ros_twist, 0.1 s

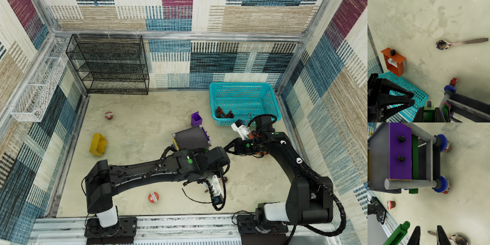R 272 -175 146, 22 72 -66, 24 -70 -68, 18. L 157 -107 189, 30 -46 -83, -12 85 -51, 11. Camera -168 33 982, 57 -3 -82, -2 -100 1

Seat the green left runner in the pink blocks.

right_twist: {linear: {x: 0.024, y: 0.012, z: -0.015}, angular: {x: 0.01, y: -0.64, z: 0.34}}
right_gripper: {position: 0.018}
left_twist: {linear: {x: 0.000, y: 0.038, z: -0.023}, angular: {x: 0.56, y: -0.27, z: 0.30}}
left_gripper: {position: 0.000}
